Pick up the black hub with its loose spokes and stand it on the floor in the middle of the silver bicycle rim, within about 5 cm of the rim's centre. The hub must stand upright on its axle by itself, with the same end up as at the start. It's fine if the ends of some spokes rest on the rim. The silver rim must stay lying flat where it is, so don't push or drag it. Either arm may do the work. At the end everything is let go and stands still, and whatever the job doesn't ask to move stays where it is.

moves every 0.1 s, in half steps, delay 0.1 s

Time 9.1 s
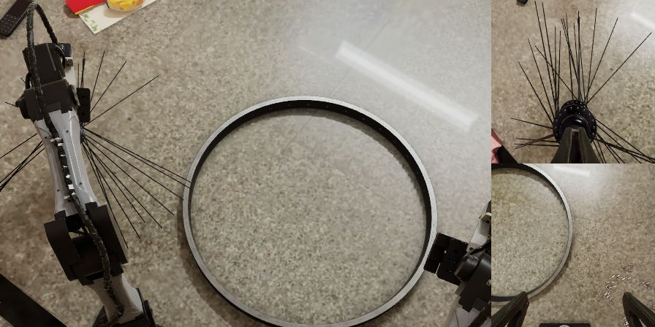C564 R590745326517589543592502460093 L412761413483585550598516506009

L590504488497514497492
L594506486497514499492
L598504487497516499492
L597506483497516499492
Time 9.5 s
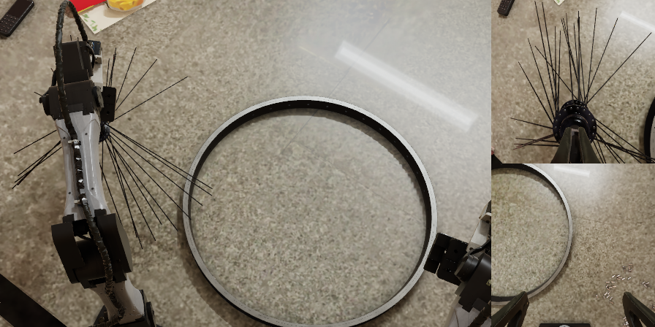C564 R590745326517589543592502460093 L426760414488584552599516497009

L590504483497514499492
L587504480496512500492
L585504481496512501492
L585506477496514501492
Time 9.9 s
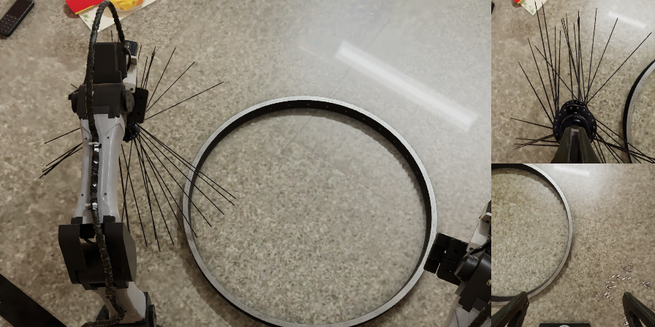C564 R590745326517589543592502460093 L442760414495584554598515486009

L587506474496514501492
L584506473494512502492
L583506471494512502492
L582508469494512502492
